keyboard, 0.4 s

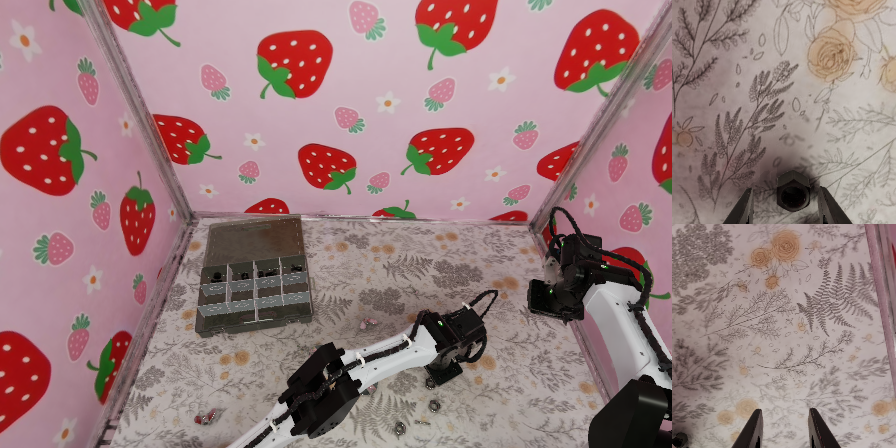R 460 729 398, 9 95 31, 96 0 -28, 31. L 243 870 315, 22 97 11, 41 1 -91, 43. Camera 890, 0 75 67, 100 0 0

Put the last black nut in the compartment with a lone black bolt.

L> a1 f1 w1 x1
